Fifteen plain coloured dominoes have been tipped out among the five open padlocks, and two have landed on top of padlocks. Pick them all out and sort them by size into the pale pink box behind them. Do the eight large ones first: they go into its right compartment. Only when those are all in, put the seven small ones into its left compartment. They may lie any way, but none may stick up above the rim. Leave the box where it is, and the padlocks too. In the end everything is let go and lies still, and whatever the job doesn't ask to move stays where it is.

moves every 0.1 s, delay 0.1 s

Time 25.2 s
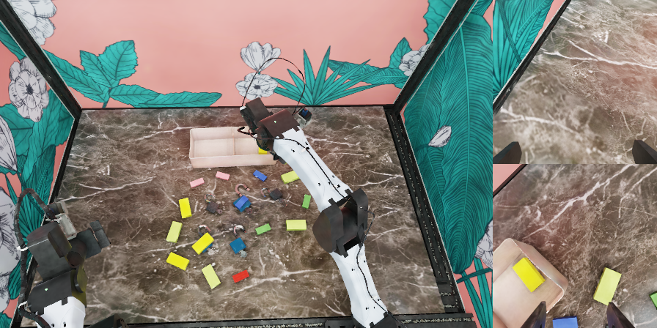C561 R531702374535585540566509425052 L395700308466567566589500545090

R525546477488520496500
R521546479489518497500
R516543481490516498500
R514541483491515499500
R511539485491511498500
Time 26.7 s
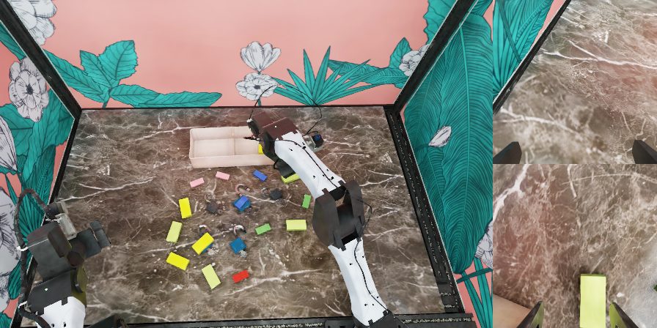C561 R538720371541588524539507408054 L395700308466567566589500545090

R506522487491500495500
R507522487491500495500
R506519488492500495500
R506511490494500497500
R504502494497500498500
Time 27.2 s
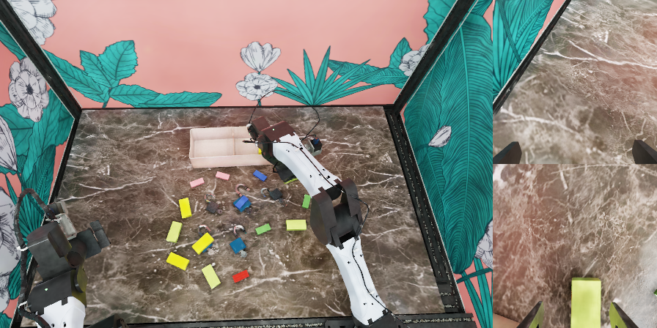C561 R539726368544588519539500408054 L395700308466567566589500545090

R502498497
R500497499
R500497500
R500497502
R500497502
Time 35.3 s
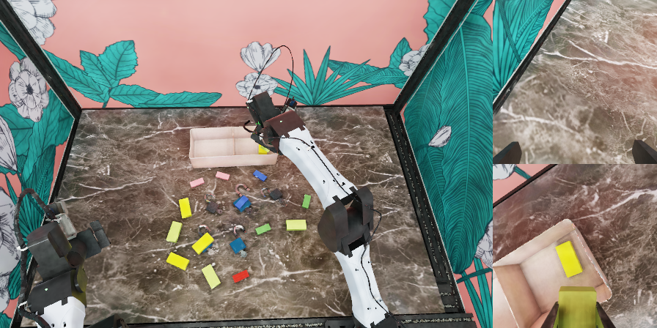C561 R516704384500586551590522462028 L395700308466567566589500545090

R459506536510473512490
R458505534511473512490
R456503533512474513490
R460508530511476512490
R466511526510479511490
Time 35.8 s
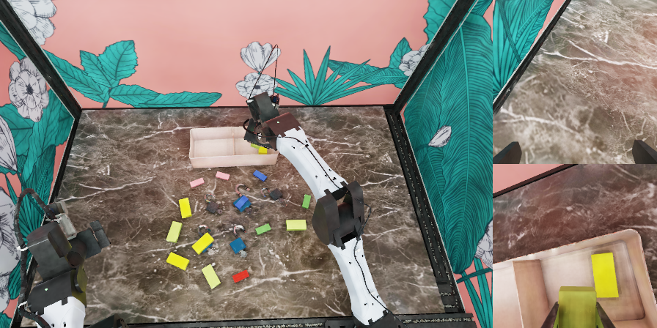C561 R507713392481584551595529487028 L395700308466567566589500545090

R472508521508483510490
R477505517507487509490
R480502515507490509490
R482500513507492508490
R484500512507493508490
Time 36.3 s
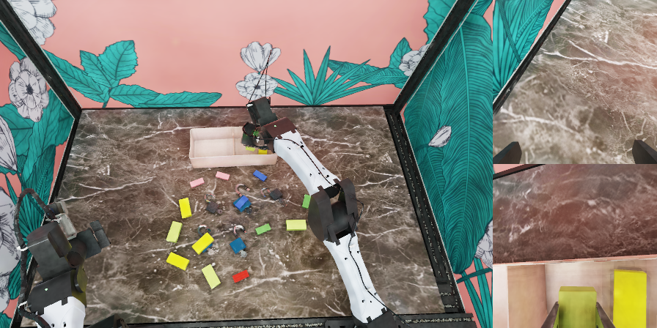C561 R503720395473583549595532499028 L395700308466567566589500545090

R486505510505494507490
R488506509504495507490
R488504509504495507490
R488503509504495507490
R486502507504495506490
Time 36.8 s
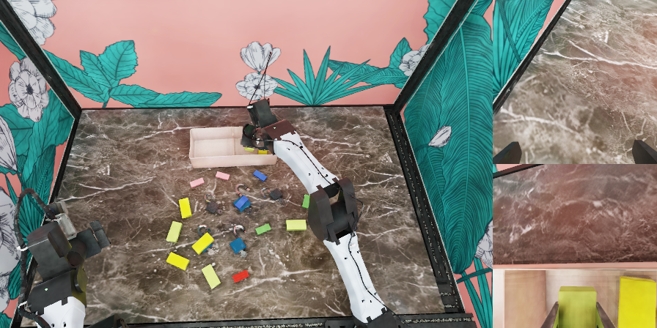C561 R502723395471583549594533501028 L395700308466567566589500545090

R484500506504495506490
R484499505504495506490
R485498506504496506490
R487499507504496506490
R488499507504496506490
R488498507504496506490
R487499507504496506490
R489498506503497506490
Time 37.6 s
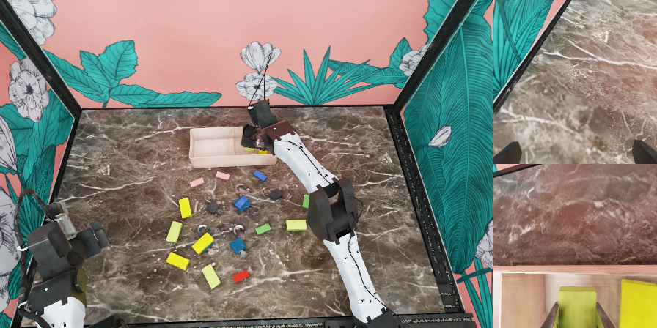C561 R502723396470582549594533502028 L395700308466567566589500545090

R492498505503497505490
R495498503502498503490
R496497502
R498495502
R500495502
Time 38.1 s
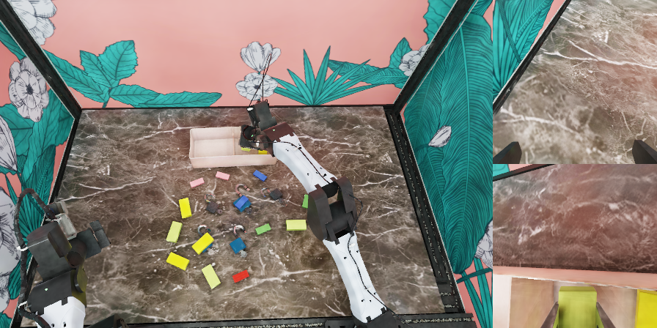C561 R499724397465580549593538505028 L395700308466567566589500545090

R501496502
R500496501
R500496501
R500496501
R501497501
R500498500
hold
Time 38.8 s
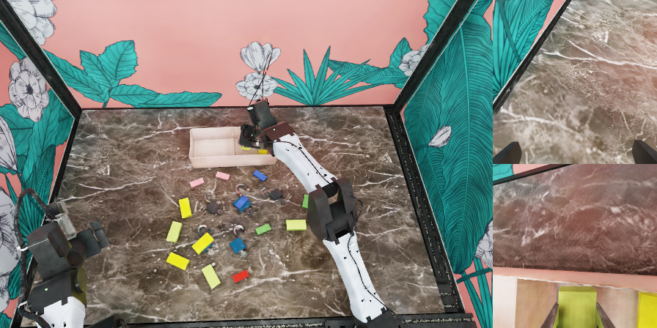C561 R499723397465579550592538506028 L395700308466567566589500545090

hold
R501499500500501500514
R501500499500500500512
R501500499500500500508
hold
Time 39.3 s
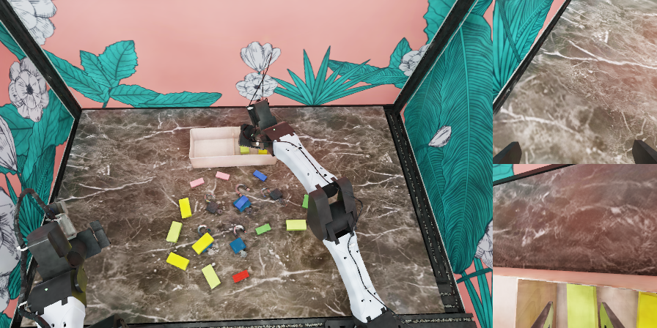C561 R499723397465579550592538506039 L395700308466567566589500545090

hold
hold
R501487499501500501500
R502473499503500501500
R505458495504500501500
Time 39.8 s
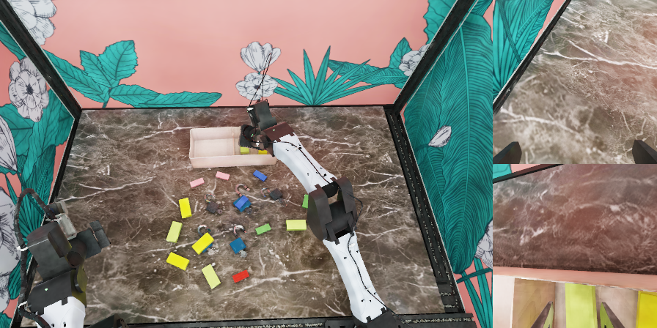C561 R499724397465579550592538505039 L395700308466567566589500545090

R508444490504500501500
R502436479504499500500
R494436470505497498500
R490451465503497496500
R485467463502497494500
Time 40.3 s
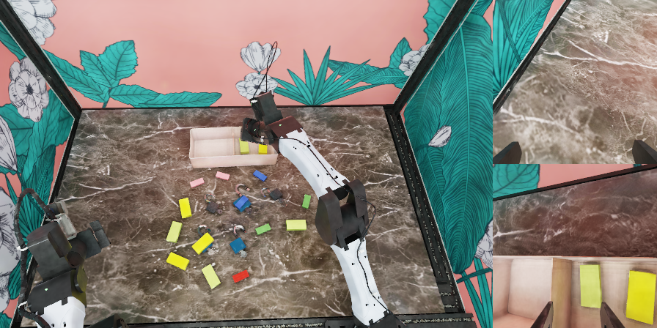C561 R500706391463577553592538508039 L395700308466567566589500545090

R482480464501497493500
R484487465501498493500
R486488468501499493500
R485485470503500493500
R483483472504500494500
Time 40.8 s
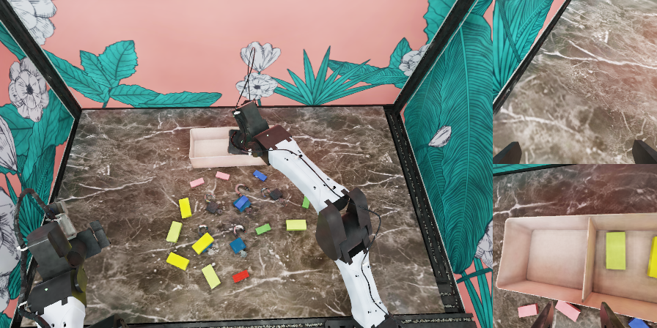C561 R491704378465579550594532514039 L395700308466567566589500545090

R483485471504500493500
R483488471503500493508
R483490472503501493508
R483493473503501493509
R483496473503501493505
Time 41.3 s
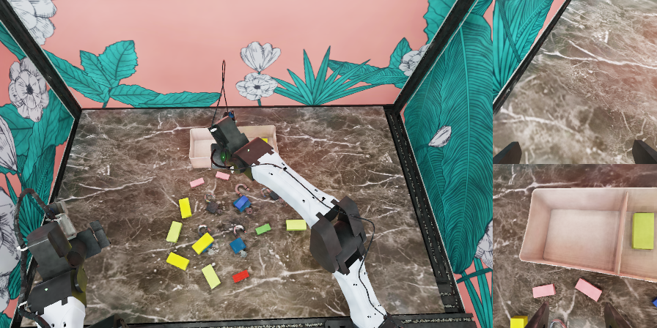C561 R481703367469580551595524520047 L395700308466567566589500545090

R482499476503501493506
R480503478502501493500
R480505479502501492500
R478507480502501492500
R479513479502502491500
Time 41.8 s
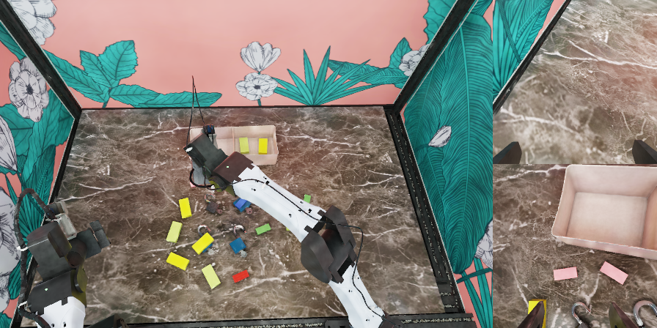C561 R469703356471580553595517526054 L395700308466567566589500545090

R480518478501502491500
R481519479501502491500
R481518480502502491500
R481519482502502492500
R481520482502502492500
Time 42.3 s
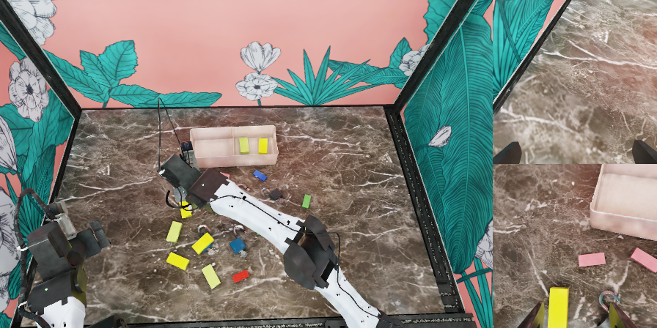C561 R458708346474581553595510530054 L395700308466567566589500545090

R482523485502502492500
R484525488501502492500
R492521493501503493500
R499522498501504493500
R504521502501504494500
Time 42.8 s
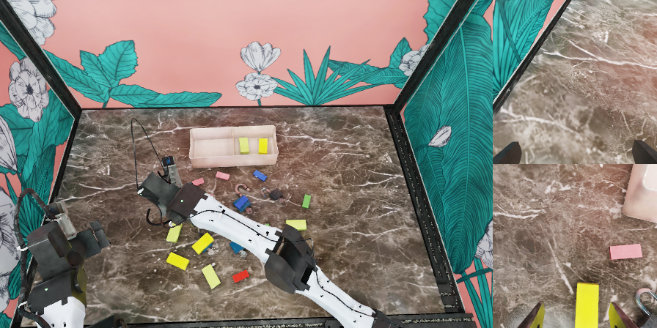C561 R450715341477582553595506532054 L395700308466567566589500545090

R503520504501504495500
R502519504501503495500
R502514503502503496500
R506512502501503495500
R509511501501503495500
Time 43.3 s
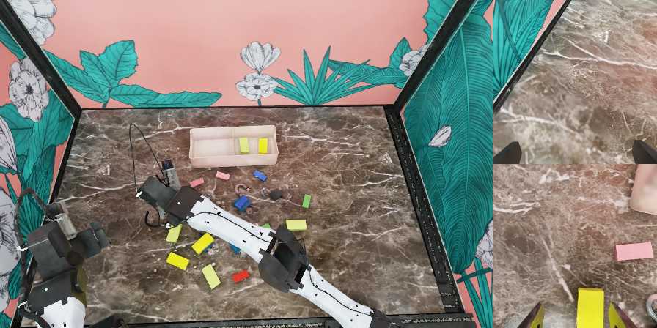C561 R449720341479582553595504532054 L395700308466567566589500545090

R510513500500503495500
R512516501500504494500
R511514501500504494500
R510510502501504495500
R509510502501503495500
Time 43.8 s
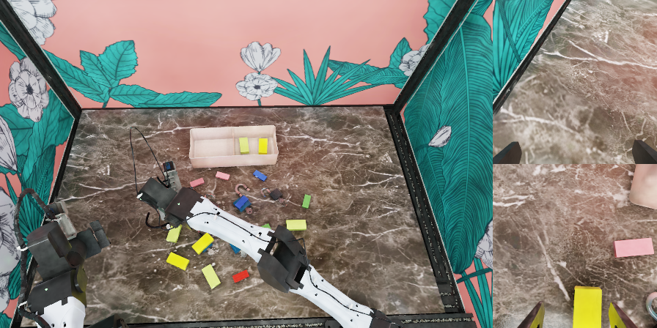C561 R450722341481583553595502531054 L395700308466567566589500545090

R509510502501503495500
R509510502500503495500
R509510502500503495500
R509510501500503496500
R507508501501503496500
R505504501501502498500
R504502501
R502502500
